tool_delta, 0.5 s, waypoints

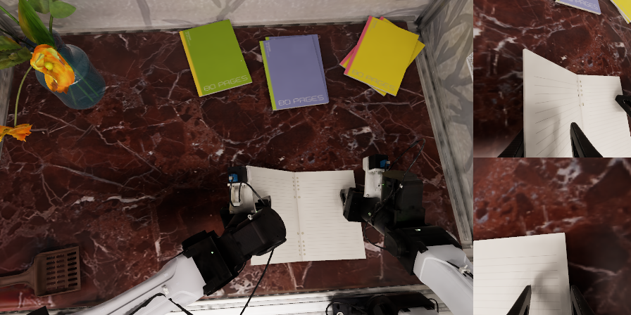R 288 740 122, -12 86 49, 99 16 -4, 41. L 61 680 96, 35 73 59, 90 -43 -1, 40. Camera 758, 2 96 28, 100 -2 0

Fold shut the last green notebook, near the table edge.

R491493500504496500500 L501497500500500498499
